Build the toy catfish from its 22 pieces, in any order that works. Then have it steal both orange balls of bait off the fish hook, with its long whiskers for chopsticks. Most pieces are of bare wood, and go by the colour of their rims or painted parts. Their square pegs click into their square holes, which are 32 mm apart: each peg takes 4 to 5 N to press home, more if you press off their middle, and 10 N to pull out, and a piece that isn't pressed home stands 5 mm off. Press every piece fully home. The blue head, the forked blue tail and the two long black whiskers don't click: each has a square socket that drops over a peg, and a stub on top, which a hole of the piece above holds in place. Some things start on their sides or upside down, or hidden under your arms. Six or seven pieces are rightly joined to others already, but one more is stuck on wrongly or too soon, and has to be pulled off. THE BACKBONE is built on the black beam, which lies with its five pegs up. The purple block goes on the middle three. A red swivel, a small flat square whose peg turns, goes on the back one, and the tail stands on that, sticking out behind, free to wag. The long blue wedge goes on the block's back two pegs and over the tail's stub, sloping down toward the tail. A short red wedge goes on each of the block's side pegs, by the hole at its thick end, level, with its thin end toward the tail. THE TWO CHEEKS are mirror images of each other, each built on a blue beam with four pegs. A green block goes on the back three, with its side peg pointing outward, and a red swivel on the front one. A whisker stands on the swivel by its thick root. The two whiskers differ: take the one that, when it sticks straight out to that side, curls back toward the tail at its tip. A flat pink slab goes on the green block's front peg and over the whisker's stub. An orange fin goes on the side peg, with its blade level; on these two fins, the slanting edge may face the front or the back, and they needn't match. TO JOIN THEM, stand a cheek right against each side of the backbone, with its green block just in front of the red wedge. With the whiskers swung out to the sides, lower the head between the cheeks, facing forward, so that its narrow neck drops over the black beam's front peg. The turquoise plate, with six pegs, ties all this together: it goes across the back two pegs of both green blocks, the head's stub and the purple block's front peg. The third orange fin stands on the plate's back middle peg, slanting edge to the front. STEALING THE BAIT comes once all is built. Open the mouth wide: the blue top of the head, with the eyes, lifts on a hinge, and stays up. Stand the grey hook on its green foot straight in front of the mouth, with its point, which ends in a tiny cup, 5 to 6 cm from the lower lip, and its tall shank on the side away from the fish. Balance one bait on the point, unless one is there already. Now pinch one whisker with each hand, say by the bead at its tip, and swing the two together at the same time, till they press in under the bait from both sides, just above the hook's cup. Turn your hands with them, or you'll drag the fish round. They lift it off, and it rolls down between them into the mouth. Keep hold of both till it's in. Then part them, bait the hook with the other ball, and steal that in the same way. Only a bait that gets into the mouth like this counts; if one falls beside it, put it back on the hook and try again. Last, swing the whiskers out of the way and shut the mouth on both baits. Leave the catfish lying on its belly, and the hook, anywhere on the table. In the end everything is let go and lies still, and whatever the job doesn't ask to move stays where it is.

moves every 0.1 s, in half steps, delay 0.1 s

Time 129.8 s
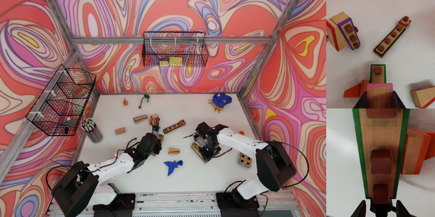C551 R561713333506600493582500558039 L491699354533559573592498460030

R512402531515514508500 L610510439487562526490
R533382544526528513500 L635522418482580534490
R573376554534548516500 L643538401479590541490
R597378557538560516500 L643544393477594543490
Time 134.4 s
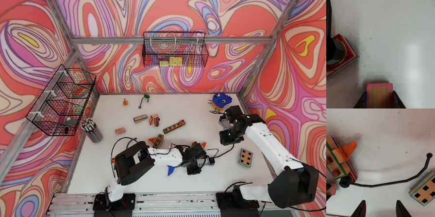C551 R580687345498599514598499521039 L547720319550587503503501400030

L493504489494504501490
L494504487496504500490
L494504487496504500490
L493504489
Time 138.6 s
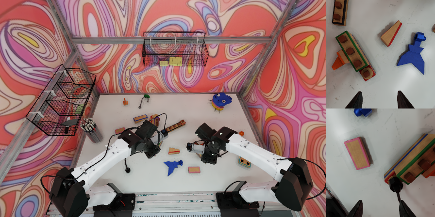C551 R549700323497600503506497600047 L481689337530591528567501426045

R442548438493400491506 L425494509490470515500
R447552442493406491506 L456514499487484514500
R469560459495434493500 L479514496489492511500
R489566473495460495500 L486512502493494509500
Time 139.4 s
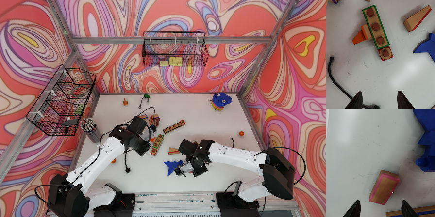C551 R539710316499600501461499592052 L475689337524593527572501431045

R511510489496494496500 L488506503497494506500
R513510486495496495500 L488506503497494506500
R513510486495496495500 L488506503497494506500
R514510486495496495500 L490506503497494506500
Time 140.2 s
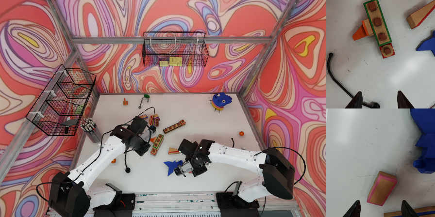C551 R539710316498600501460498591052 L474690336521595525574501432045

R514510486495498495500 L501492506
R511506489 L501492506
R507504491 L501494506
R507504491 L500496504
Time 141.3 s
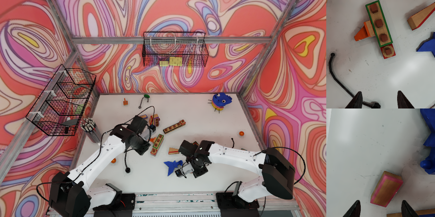C551 R540712315500600500459500591052 L474689337521594525574501433045

hold
hold
R495484509500520500500
R490470517500540502500
R483462526500564502500
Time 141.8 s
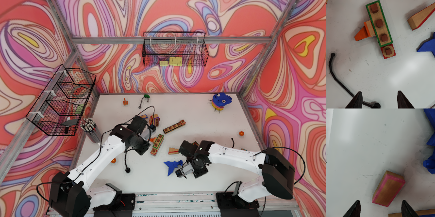C551 R540710315501600499466501594052 L474689337521594525574501433045

R479458531502580504500
R492496521500564500500
R505530511500546498500
R507534507500526498500
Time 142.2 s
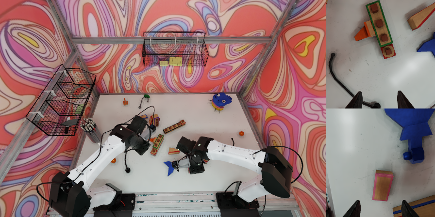C551 R538709317501600499489501599052 L474689337521594525574501433045

R503522510500518500500
R492504517505512505500
R490498517505510505500
R492498515505510505500
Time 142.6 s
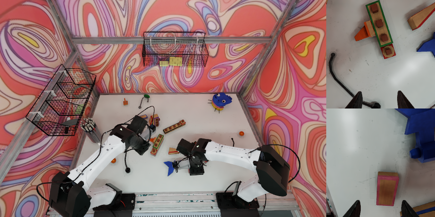C551 R539712316502600498493502600052 L474689337521594525574501433045

R495498513504508504500
R495498513504508504500
R495498513504508504500
R495498513504508504500
R495498513504508504500
R495498513502508504500
R495498513502506504500
R495498513502506504500
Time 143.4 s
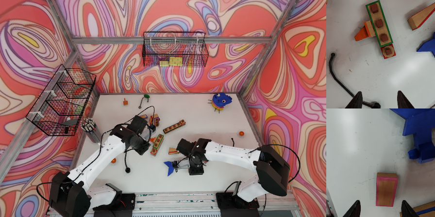C551 R539712316502600498494502600052 L474689337521594525574501433045

R495498513504506504500
R495498513504506504500
R496514515504508504500
R496526515504508504500
R498530514504508504500
R496528515504508504500
R492524517507508505500
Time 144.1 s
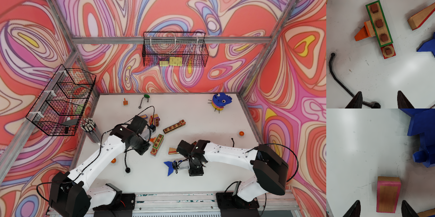C551 R539716316502600497494503600052 L474689337521594525574501433045

R492522519507508505500
R492520517506508503500
R492514517506508503500
R494514517506508503500
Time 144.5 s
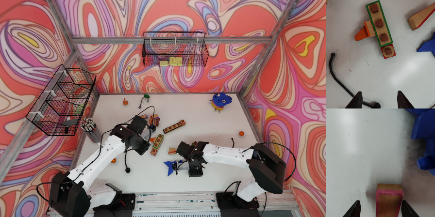C551 R539719316502600498494502600052 L474689337521594525574501433045

R496516517504508504500
R498516514504508504500
R496512517504506504500
R496506517504506504500
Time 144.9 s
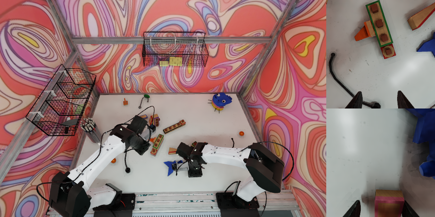C551 R539721316502600498494502600052 L474689337521594525574501433045

R496502517504506504500
R496500515504506502500
R498500514504506502500
R498500514504506502500
R498498514504506502500
R498498514504506502500
R498500514504506502500
R498498514504506502500
R498498514504506502500
R498500514504506502500
R498498514504506502500
R498498514504506502500
R498498514504506502500
R498498514504506502500
R498498514504506502500
R498498514504506502500
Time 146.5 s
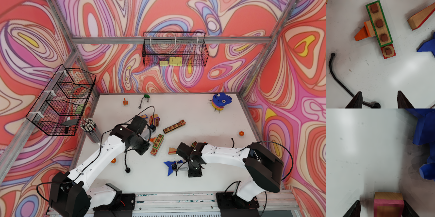C551 R539722316502600498495502600052 L474689337521594525574501433045

R495498513504506502500
R495498511
R495498509
R497498506
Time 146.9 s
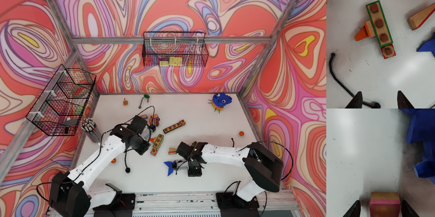C551 R539722317501600499497501600052 L474689337521594525574501433045

R497496506
R497496506
R497496506
R497496506
R496496504
R496496504
R496496504
R496496504
R496496504502500502460
R496496504502500502460
R496496504502500502466
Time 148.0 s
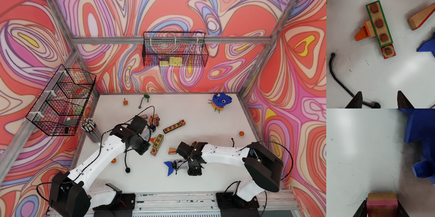C551 R539722318501600499498501600031 L474689337521594525574501433045

R496496502500500502470
R496498502500500502470
R496498502500500502470
R491464507503500506490
R487430510505500507490
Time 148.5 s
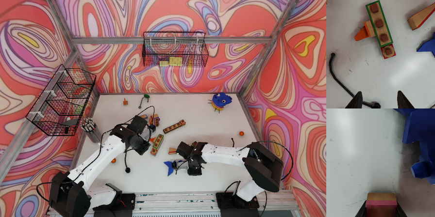C551 R539722318501600499498501600031 L474689337521594525574501433045

R503404526505522507490
R528392535503544506490
R560406545498572500490
R576422547491588495490
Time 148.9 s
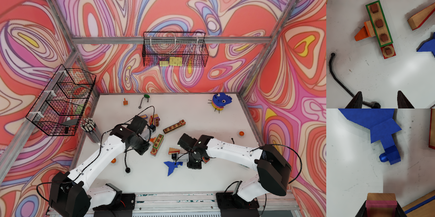C551 R539707326495600504516496599031 L474689337521594525574501433045

R580438549489596493490
R578446549489600493490
R570462544489596495490
R565476543489590495490
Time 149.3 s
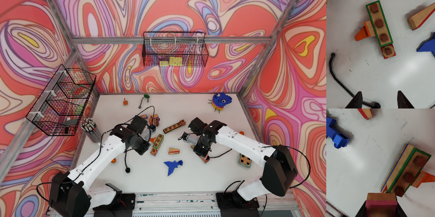C551 R551697339498600504567499574031 L474689337521594525574501433045

R545516519489562493490
R526546499489534495490
R509544487492514497490
R503532488496506498490
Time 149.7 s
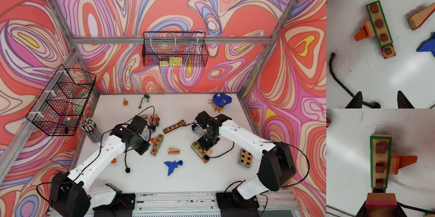C551 R556701340501600499581500559031 L474689337521594525574501433045

R496512496
R496506498
R498506496
R499506494
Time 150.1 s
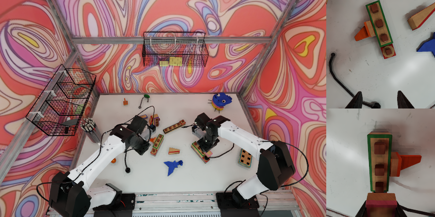C551 R556701341500600500582500558031 L474689337521594525574501433045

R499506492
R499506492
R499506492
R499506492
R499506492
R499506492
R501506492
R501506492
R499502494
hold
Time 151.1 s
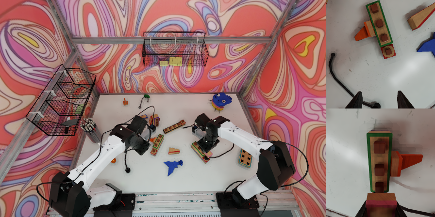C551 R556702340501600499582500558031 L474689337521594525574501433045

R498506496
R498512496
R498514496
R498516496
R498518498
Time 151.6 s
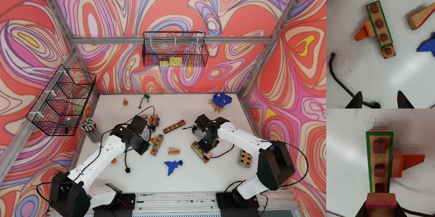C551 R556704340501600499582500558031 L474689337521594525574501433045

R498518496500498504490
R496512498
R496506498
R494500501
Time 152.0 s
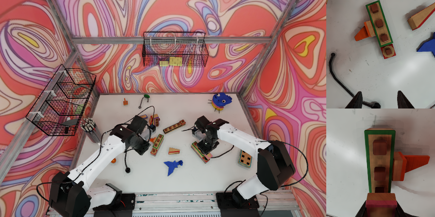C551 R556706340500600499582500558031 L474689337521594525574501433045

R496500498
R496500496
R496500496
R498500496
R498500496
R498500496
R496500496
R498500496
R498500496
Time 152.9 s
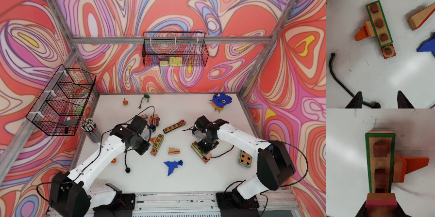C551 R556706340500600500582500558031 L474689337521594525574501433045

R498500496
R500508496496498498490
R502514496494498497490
R502520496491498495490
R501522494491498495490
R502516496494498497490
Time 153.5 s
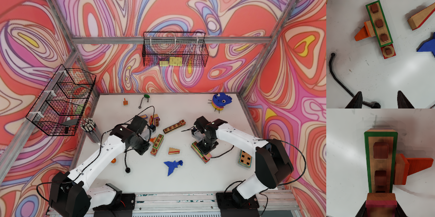C551 R556708339501600497582501558031 L474689337521594525574501433045

R502512496496500496490
R502508496
R502508496
R502508498498498498490
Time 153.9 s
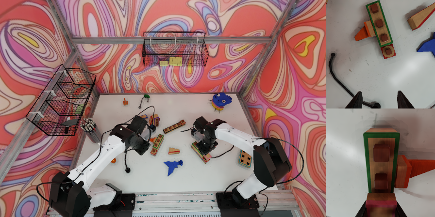C551 R556709339502600496582501558031 L474689337521594525574501433045

R502510498500498500490
R500510500504498504490
R498512500509498507490
R500514496504498504490
R503514492
R505518489496498498490
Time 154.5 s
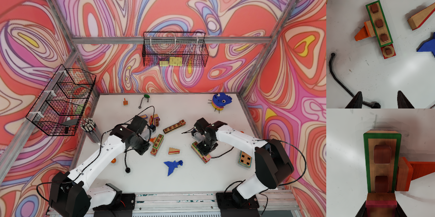C551 R556710339500600499582501558031 L474689337521594525574501433045

R510524483491498495490
R512528479489498493490
R515534474487498491490
R519538470485498492490
R520544465483498490490
R520544465483498490490
R520544465483498490490
R517536472485498492490
R512528479489498493490
R508522483491498495490
R503514492496498496490
R502508496498498500490
R498502500500498502490
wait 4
R498502498500498500517
R498502498500498500517
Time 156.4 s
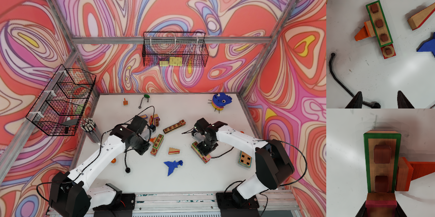C551 R556710339499600499582501558031 L474689337521594525574501433045

R500502498500498500515
hold
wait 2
R498472504502498502500 L482512484495520509500
R495446509507498505500 L462524470490540519500
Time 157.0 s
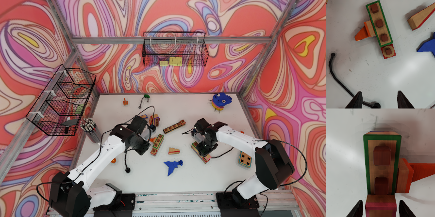C551 R556711339499600500582501558046 L473689337521594525574502432045

R501422512509504505500 L440538451481564528500
R510406513511508507500 L426550432474582533500
R525418511509512505500 L416562417465594530500
R543438509506518503500 L415568407459602525500
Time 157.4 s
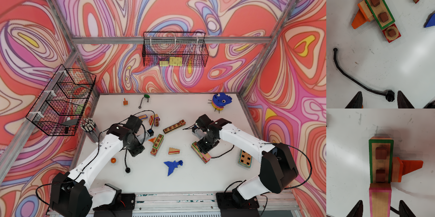C551 R556700342495600505582501557046 L462694333513598514551506414045

R536474500500514498500 L418570403455600513500
R523498493494508497500 L426570404454596501500
R509504493496502496500 L457568423465572494500
R505502495 L487564443477550493500
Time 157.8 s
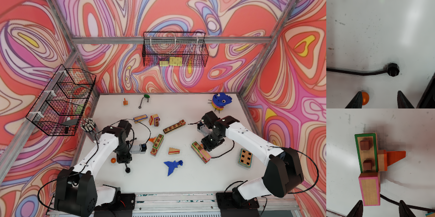C551 R560698342496600505585501552046 L448704323506599490514489402045

R505502495 L508542463489532491500
R506502497 L512524480495518491500
R506502497 L513510486495510493500
R505502495 L512508482493506493500
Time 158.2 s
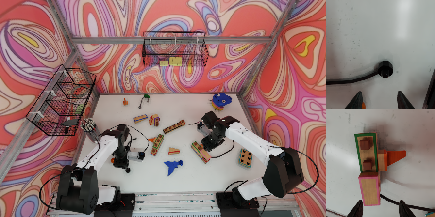C551 R560698342496600505585501552046 L448708321506599488503488401045

R505502495 L512508479491504493500
R506502497 L511508477491504493500
R505502495 L511508477491504495500
R506502497 L511508477489504495500
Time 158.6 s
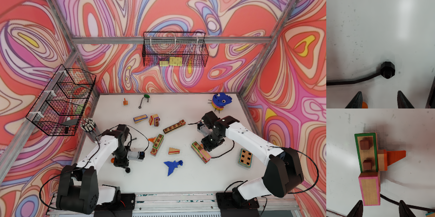C551 R560698342496600505585501552046 L448708321506599488503488401045

R506502497 L509508475489504495500
R505502495 L509508475489504495500
R506502497 L509506475489504495500
R505502495 L509506475489504495500
R506502497 L509506475489504495500
R506502497 L511522473489504493500
R506502497 L513536470489504493500
R506502497 L513538472491504495500
R505502495 L512534482495504495500
R506502497 L511528489497502494500
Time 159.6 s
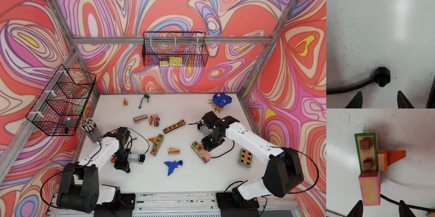C551 R560698342496600505585501552046 L449713319507599486501485401045

R504502498 L511526489497502494500
R504502498 L511524487496502496500
R504500500 L509518487
R504500500 L509520487496500496500
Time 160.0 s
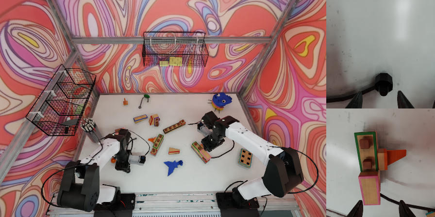C551 R560698342496600505585501552046 L449716319507599486500486401045

L508522485496500496500
L508522483494500497500
L508516485494500497500
L509510487496500496500
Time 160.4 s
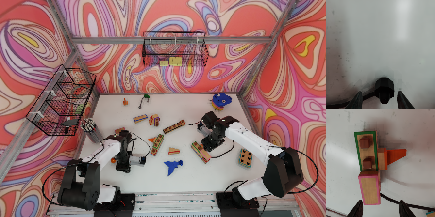C551 R561698342497600504585501552046 L449718318507599486500486401045

L506506485496500496500
L506506483494500497500
L506506483494500497500
L506506483494500497500
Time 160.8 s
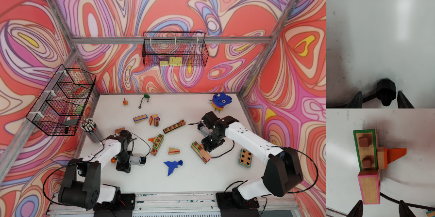C551 R561698341497600503586501552046 L449718319508599487500487401045

L506506483494500497500
L506506481494500497500
L506506481494500497500
L506504483494500497500
L505502487
L505502489
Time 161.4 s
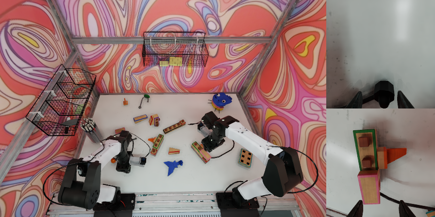C551 R561698342497600504586501552046 L450719318509599485500485401045

L505502489
L505502489
L505502489
L505502489
L503502490
L501502490
L501500492
L499500492
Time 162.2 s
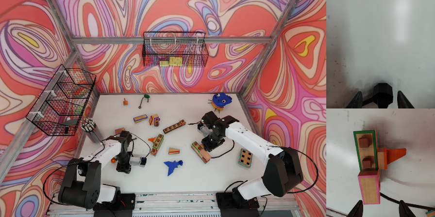C551 R561698342497600504586501552046 L450719317509598484499484401045

L499500492
L499500492
L499500492
L499500492
L499500494
L499500494
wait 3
L500498498500498500460
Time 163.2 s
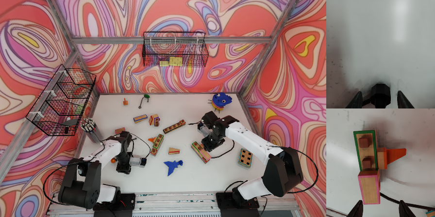C551 R561698342497600504586501552046 L450719317509598484500484401045

L500498498500498500460
L500498500500500500475
L500500500500500500477
L500498500500500500477
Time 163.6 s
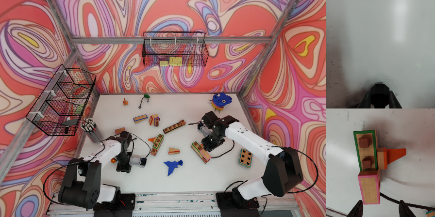C551 R561698342497600504586501552046 L450719317509598484500484401024

L500498500500500500477
L501468506504500500490
L501438512508500499490
L528420533507478507490
L557416554506456513490
L580432567504428518490
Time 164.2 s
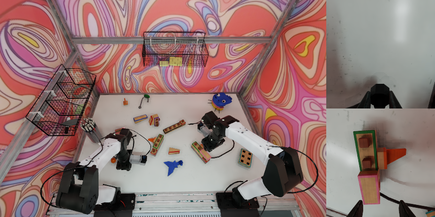C551 R561698342497600504586501552046 L457709322509599487508487401024

L583448571503404522490
L579458573507388521490
L578458580510380519490
L574458580514376514490
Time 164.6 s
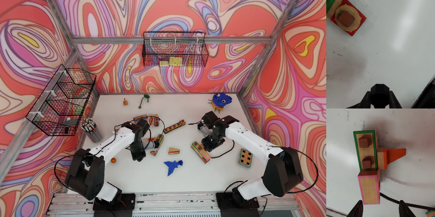C551 R561698342497600504586501552046 L472702331505599491552490415024

L574458582516376512490
L567466577515382510490
L563474575515388508490
L536508552511416507490
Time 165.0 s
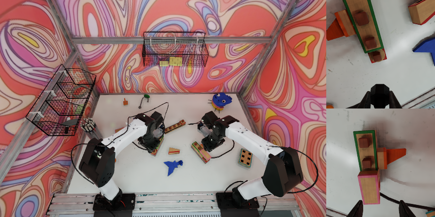C551 R561698342497600504586501552046 L484699339504600496585494448024

L512538535509446507490
L497536523509470505490
L497524523511484505490
L499508528512490503490
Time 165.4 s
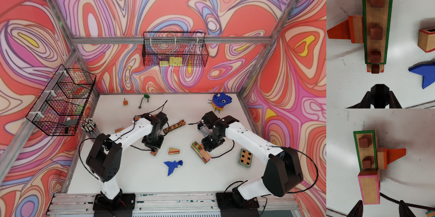C551 R561698342497600504586501552046 L486703340502600495594496467024

L501502530514494502490
L499502526512496503490
L499500524511498505490
L497502523511500505490
